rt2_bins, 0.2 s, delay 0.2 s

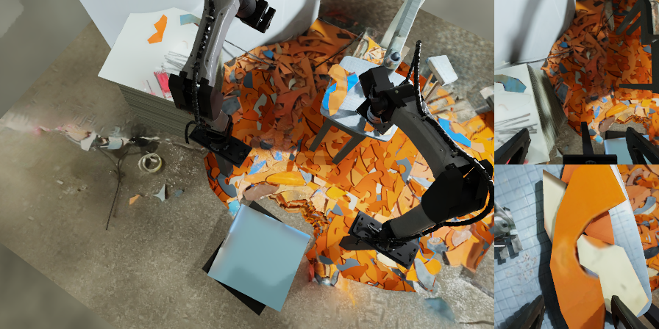R 284 -86 555, 39 -11 -92, -26 -97 1, 64. L 272 352 727, 46 1 -89, 0 -100 -1, 93. Camera -266 35 1420, 24 15 -96, 53 -85 0

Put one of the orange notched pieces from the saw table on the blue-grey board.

0 128 128 128 128 128 128 81 128 128 128 128 128 128 0
